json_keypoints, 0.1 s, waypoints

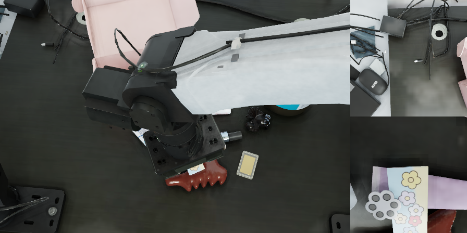R 97 13 36, 7 -16 -99, 41 -90 17, 42. L 274 351 297, 46 -1 -89, 0 -100 1, 92. Camera -98 19 556, 46 4 -89, 9 -100 0
{"right": {"points": [88.9, 31.9, 154.0, 84.3, 40.9, 30.4, 109.8, -14.9, 41.1]}, "left": {"points": [218.8, 351.9, 403.7, 274.1, 294.7, 297.8, 274.3, 406.9, 296.7]}}

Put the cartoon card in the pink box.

{"right": {"points": [92.8, 30.4, 140.6, 87.3, 37.6, 17.0, 113.0, -17.7, 28.2]}, "left": {"points": [218.9, 351.9, 403.9, 274.3, 294.7, 298.1, 274.6, 406.9, 297.0]}}
